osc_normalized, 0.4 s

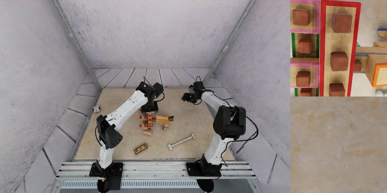R 496 -302 119, 50 13 -86, -12 -97 -22, 56. L 296 28 222, 10 -9 -99, 8 -99 10, 57. Camera -43 62 784, 65 0 -76, 0 -100 0

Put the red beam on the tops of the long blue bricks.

[0.143, -0.182, -0.087, -0.100, 0.038, -0.277, -0.22, -0.006, -0.001, 0.001, 0.000, 0.003, -0.010, -0.24]
